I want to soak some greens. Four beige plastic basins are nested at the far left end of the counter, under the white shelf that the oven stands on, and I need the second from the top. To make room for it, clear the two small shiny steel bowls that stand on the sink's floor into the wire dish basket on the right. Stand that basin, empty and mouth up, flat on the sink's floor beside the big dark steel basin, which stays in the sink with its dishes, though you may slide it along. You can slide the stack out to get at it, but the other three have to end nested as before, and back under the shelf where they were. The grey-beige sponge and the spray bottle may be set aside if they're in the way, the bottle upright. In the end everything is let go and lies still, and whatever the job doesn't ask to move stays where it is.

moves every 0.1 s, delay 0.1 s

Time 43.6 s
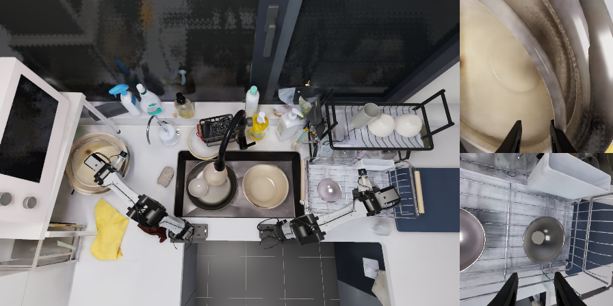C573 R648778294539585535591458503040 L351801314464591520579541455031

L497500500
L497500500
L497500500
L498500501
L498500501
L498500501
L498500501
L498500501
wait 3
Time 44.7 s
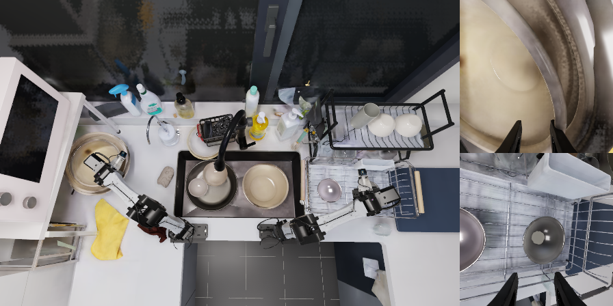C573 R648778294539585535591458503040 L350801314463591520579542456031

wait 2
L505490497
L509480495
L516467492502496501500
L522455490505493503500
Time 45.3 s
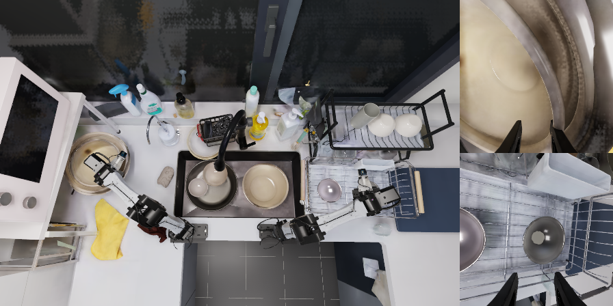C573 R648778294539585535591458503040 L351801313464591519580541456031

L533454490515481506506
L543461490524471507506
L552483491534459506512
L548495495541451507510
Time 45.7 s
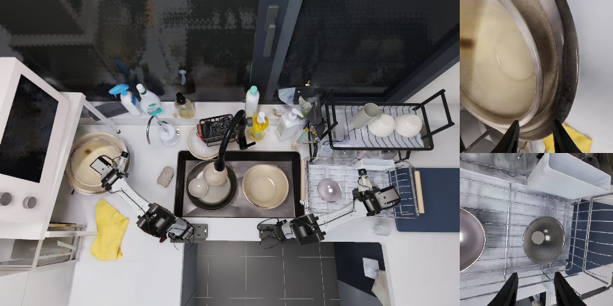C573 R648778294539585535591458503040 L359793309458588522584547472036

L532507500549446506520
L516510505555444507516
L495516509561446507528
L482520512564448507520
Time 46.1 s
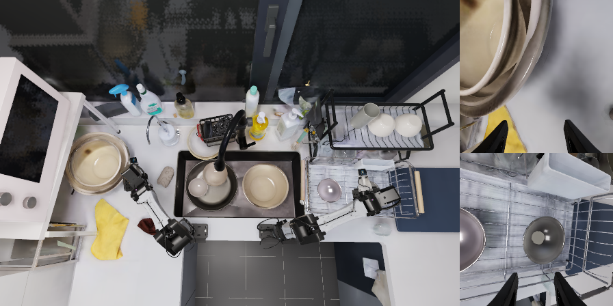C573 R648778294539585535591458503040 L378804304443577529581547536064

L473513517560456508525
L468503521556463510515
L464489525544474511509
L464482524535481511500
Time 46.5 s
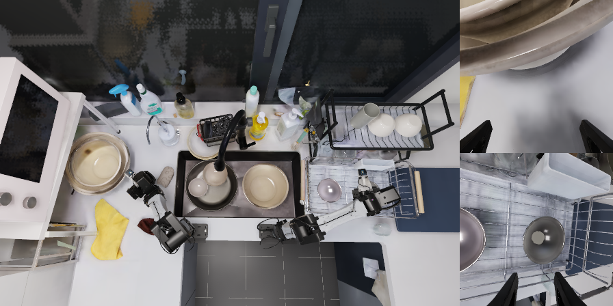C573 R648778294539585535591458503040 L376821305429563531553520582093

L463476523524489510500
L463476520516493508500
L459476520511496507500
L458476522508499507500
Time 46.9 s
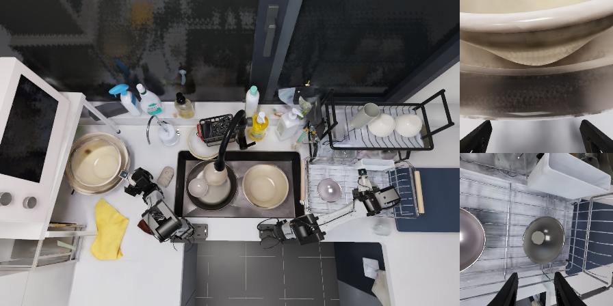C573 R648778294539585535591458503040 L368823309423554533543506590094

L457481523506501505500
L457484523504502504500
L456485523502502504500
L454483522502501505500
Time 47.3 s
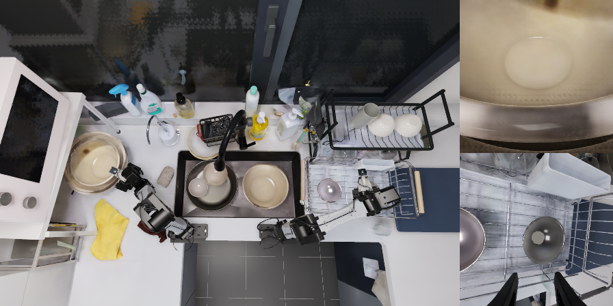C573 R648778294539585535591458503040 L354822316421551534540501592094

L453483521501501505500
L453483521501502505500
L454483521501502505500
L454483521501503504500
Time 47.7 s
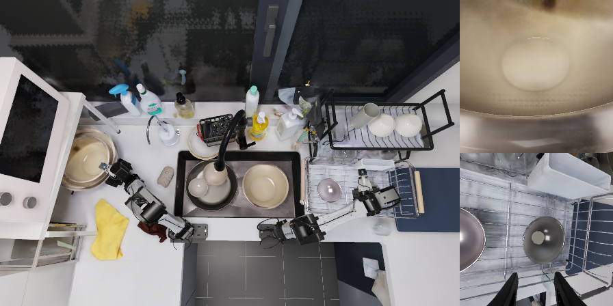C573 R648778294539585535591458503040 L343822320421551533539501592094

L456483521500503504500
L457484520500503504500
L464484518500502504500
L470485516500502504500
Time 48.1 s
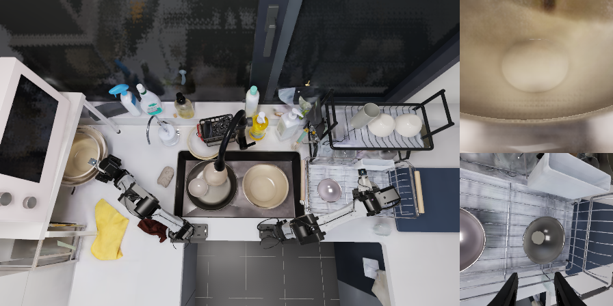C573 R648778294539585535591458503040 L328822326421551534539500592094

L473485514500502504500
L474485513500502504500
L480485510500502504500
L487485507500502504500
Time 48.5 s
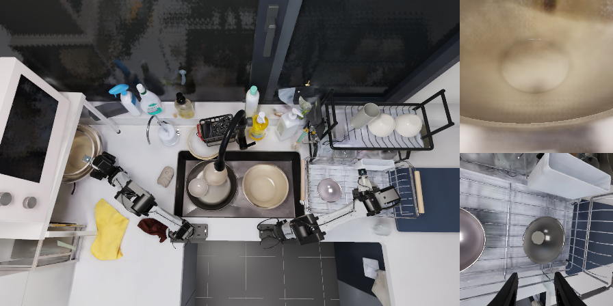C573 R648778294539585535591458503040 L321822330421551534539500592094

L503485501500502504500
L515485496500502504500
L532483488500502504500
L543474485500502505500
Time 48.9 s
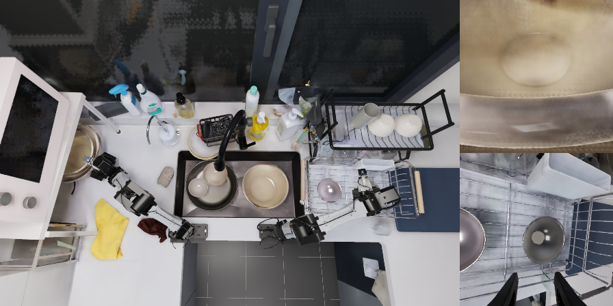C573 R648778294539585535591458503040 L321824329421552534540500592094

L545451486503502508500
L544436489504501510500
L543429489505500510500
L542430486504500508500
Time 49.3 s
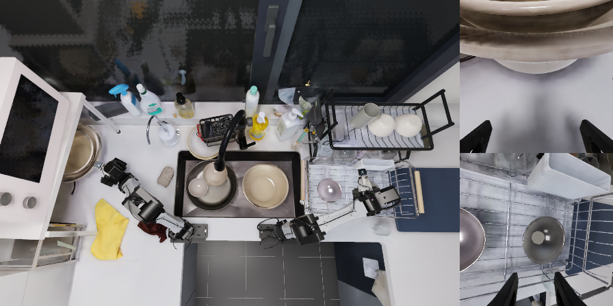C573 R648778294539585535591458503040 L339819321423553534541502591094

L537444485502499505500
L532457485
L521478490
L513492493497499499500
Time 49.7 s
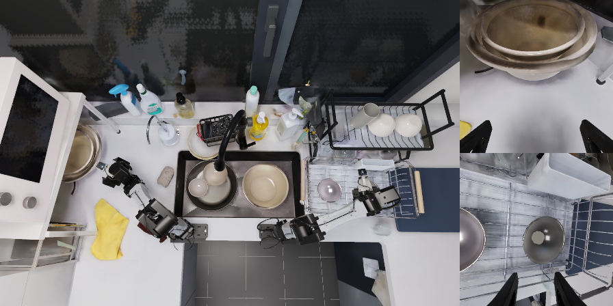C573 R648778294539585535591458503040 L349801317419546537542500591094

L506498496
L505497497
L503494498
L503492499
